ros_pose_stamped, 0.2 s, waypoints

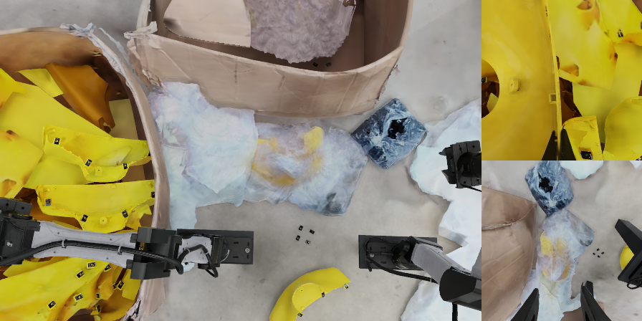R 237 -297 527, 22 9 -97, -95 -20 -23, 39. L 73 736 568, 23 56 -79, 96 -26 9, 2. Camera 58 195 1504, 17 1 -99, 3 -100 0
right_pose: {position: {x: 0.2371, y: -0.2975, z: 0.5274}, orientation: {x: -0.774, y: 0.622, z: -0.056, w: 0.104}}
right_gripper: {position: 0.0389}
left_pose: {position: {x: 0.0728, y: 0.7358, z: 0.5681}, orientation: {x: -0.743, y: -0.587, z: -0.280, w: 0.159}}
left_gripper: {position: 0.0023}

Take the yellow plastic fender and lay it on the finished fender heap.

right_pose: {position: {x: 0.2372, y: -0.2974, z: 0.5275}, orientation: {x: -0.774, y: 0.622, z: -0.057, w: 0.103}}
right_gripper: {position: 0.0401}
left_pose: {position: {x: 0.0631, y: 0.7311, z: 0.5435}, orientation: {x: -0.730, y: -0.595, z: -0.286, w: 0.174}}
left_gripper: {position: 0.0000}
